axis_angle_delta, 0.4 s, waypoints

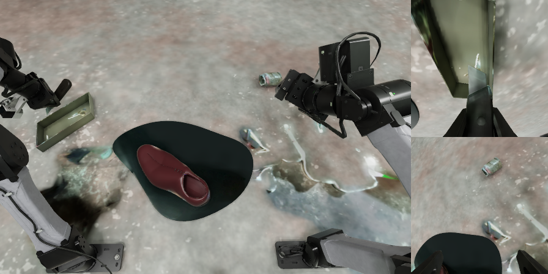R 353 -238 289, 67 7 -74, -32 -87 -37, 87. L 459 485 130, 29 -7 -96, 75 63 18, 28. Camera -4 1 724, 48 -3 -88, -1 -100 2

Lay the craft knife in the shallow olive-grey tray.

right position: 0.3 -2.9 0.0; rotation: -0.80 0.35 0.48 9.6; gripper: 8.9
left position: -1.9 0.6 -2.6; rotation: -0.60 0.75 0.28 10.2; gripper: 0.0
